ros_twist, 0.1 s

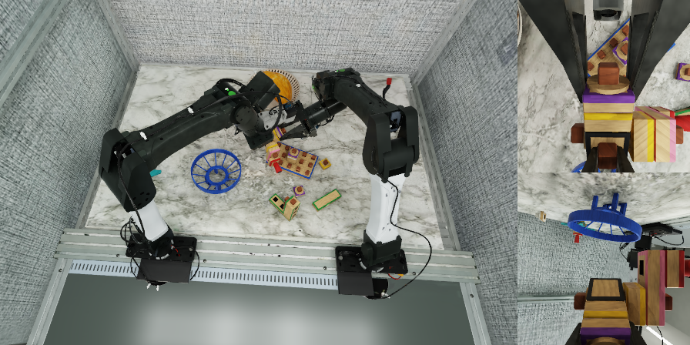R 318 -29 179, -36 84 -40, -88 -45 -14, 31. L 291 22 191, 29 -30 -91, -88 -45 -13, 13. Camera -173 11 865, 46 3 -89, 6 -100 0

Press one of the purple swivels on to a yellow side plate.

right_twist: {linear: {x: 0.004, y: -0.022, z: 0.005}, angular: {x: -0.06, y: 0.08, z: 0.07}}
right_gripper: {position: 0.000}
left_twist: {linear: {x: 0.008, y: -0.019, z: 0.015}, angular: {x: -0.08, y: -0.01, z: -0.02}}
left_gripper: {position: 0.000}
